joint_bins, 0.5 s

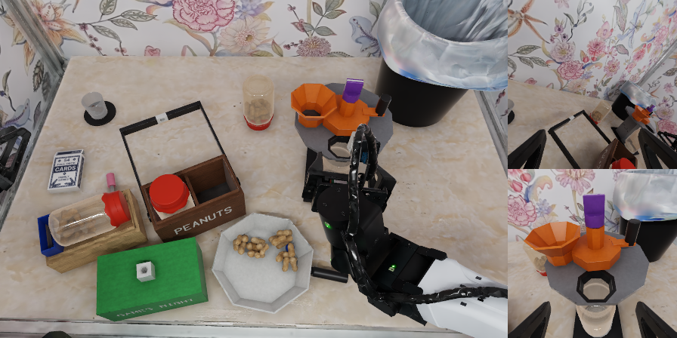R joints 49 74 36 14 52 22, 321 -134 193, 96 -9 -25, -11 -99 -5, 84. L joints 43 80 32 61 74 -46, 323 392 261, 86 -51 7, -46 -70 55, 92. Camera 3 -1 710, 51 3 -86, 3 -100 -2

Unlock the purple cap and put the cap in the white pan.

89 164 241 24 82 129 156 128 128 128 128 128 128 245
